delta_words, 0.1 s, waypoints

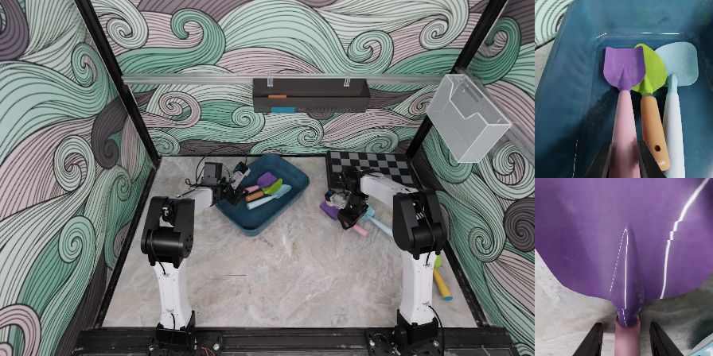R 299 870 518, 3 100 -5, 72 1 70, 44. L -95 815 627, 54 65 53, 71 -1 -70, 25. Camera 884, 0 76 65, 100 0 0

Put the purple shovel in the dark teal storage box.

R near 1 tipaway 0 close 44 L down 2 near 2 tipaway 0 open 29
